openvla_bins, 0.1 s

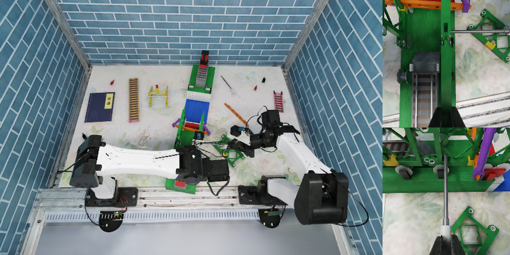R 162 75 851, -78 19 59, 18 -84 51, 11. L 13 128 756, 6 -1 100, 98 17 -5, 11. Camera 890, 2 -49 -87

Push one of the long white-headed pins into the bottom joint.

128 128 128 128 128 128 0 128 127 128 128 128 128 0
